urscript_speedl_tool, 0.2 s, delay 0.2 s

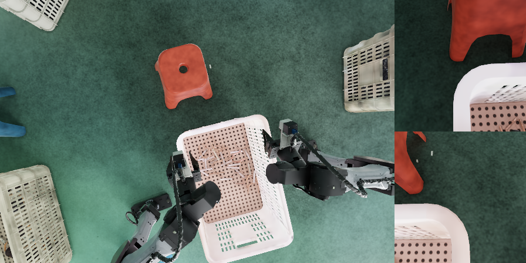R 302 664 -38, -18 70 69, 97 1 24, 60. L -20 658 -128, -17 69 71, 97 1 23, 62. Camera 985, 5 100 -6, 100 -5 0

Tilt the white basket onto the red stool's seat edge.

speedl(in_tool([0.000, 0.000, 0.000, 0.00, 0.00, 0.00]), a=5) # right
rq_move(92) # right
speedl(in_tool([0.000, 0.000, 0.000, 0.00, 0.00, 0.00]), a=5) # left
rq_move(91) # left
